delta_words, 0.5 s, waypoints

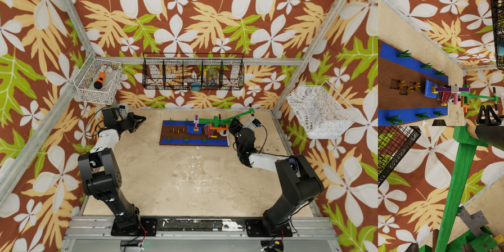R 270 682 587, 4 9 99, 69 71 -10, 36. L -240 666 590, 65 34 68, 44 -90 3, 0. Camera 874, 1 78 63, 100 -1 0

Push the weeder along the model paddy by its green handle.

R right 30 up 14 away 3 tipaway 9 cw 5 tipleft 7 open 1 L right 0 tipaway 0
